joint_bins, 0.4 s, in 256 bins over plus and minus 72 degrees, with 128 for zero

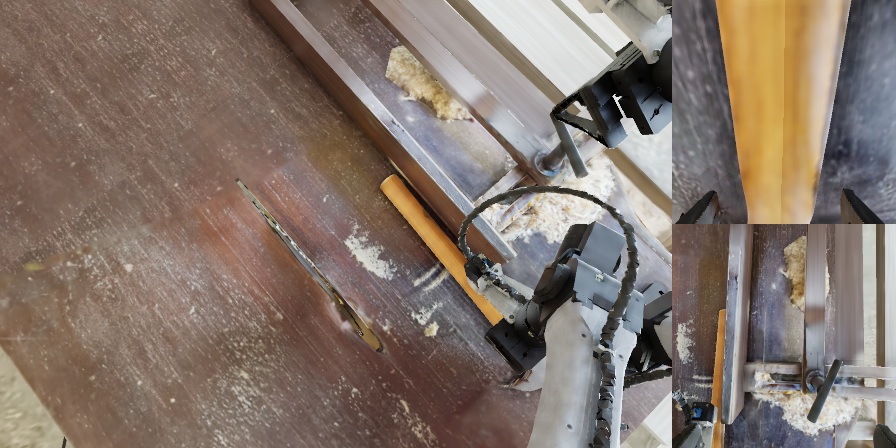R joints -12 77 98 -83 -7 -11, 279 -282 304, 47 1 -88, 1 -100 -1, 93. L joints -71 122 90 -61 6 -70, 108 -132 21, -11 2 -99, -3 -100 -1, 64. Camera 239 90 780, 20 -17 -97, -65 -76 0

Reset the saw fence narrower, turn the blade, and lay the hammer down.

128 128 128 128 128 128 255 128 128 128 128 128 128 174
